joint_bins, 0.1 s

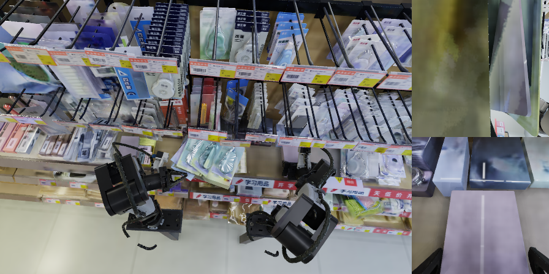R joints -39 65 14 3 -27 -29, 251 -335 36, 76 -2 -65, 0 -100 3, 93. L joints 29 86 22 -79 77 52, 145 122 116, 31 -94 -14, 6 -12 99, 2. Camera -126 40 924, 48 1 -88, 5 -100 1

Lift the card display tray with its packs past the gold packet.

129 128 128 128 129 128 255 144 146 131 130 118 145 0
